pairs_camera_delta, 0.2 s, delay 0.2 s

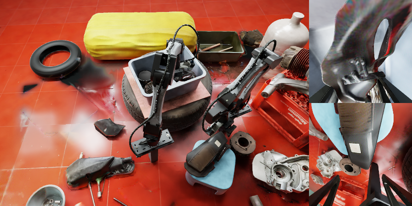R 365 147 1084, 20 72 66, -60 -45 66, 93. L 128 -164 1221, 10 55 83, 19 81 -56, 70. Camera 1207, -1 -58 -82

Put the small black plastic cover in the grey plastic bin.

R: position x=+0 y=+0 z=+0 rotation rx=+0.0 ry=+0.0 rz=+0.1 grip=+1 | L: position x=+4 y=+28 z=+29 rotation rx=-1.0 ry=+2.7 rz=-0.8 grip=-40
